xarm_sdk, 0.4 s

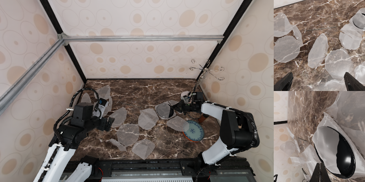R 376 -219 76, 39 70 -60, -31 -52 -80, 0. L 224 228 227, 63 -29 -72, -41 -91 1, 93. Camera -58 62 795, 64 -1 -77, -1 -100 1
right.set_servo_cartesian([375.5, -219.0, 75.8, -127.0, 1.0, -29.8])
right.set_gripper_position(0)
left.set_servo_cartesian([224.4, 228.0, 227.3, 179.1, -43.7, -23.4])
left.set_gripper_position(794)

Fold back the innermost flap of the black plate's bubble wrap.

right.set_servo_cartesian([375.4, -219.0, 75.4, -127.0, 1.0, -29.8])
left.set_servo_cartesian([220.7, 226.5, 232.4, 179.9, -45.1, -25.0])
left.set_gripper_position(784)
